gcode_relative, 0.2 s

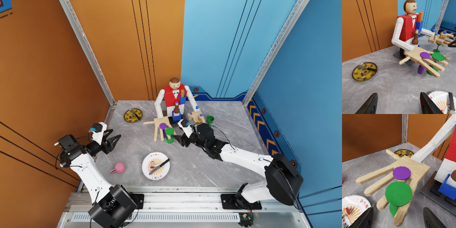R 308 24 212, 55 77 -33, 82 -58 0, 65. L 249 340 288, 80 -54 -25, -56 -83 0, 57. Camera -123 55 885, 64 1 -77, 0 -100 -1

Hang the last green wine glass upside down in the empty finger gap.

T1 G91 G1 X2.3 Y-10.6 Z5.4 A0.0 B0.3 C-0.3 S64.5
T2 G91 G1 X0.0 Y0.0 Z0.0 A0.0 B0.0 C0.0 S56.2
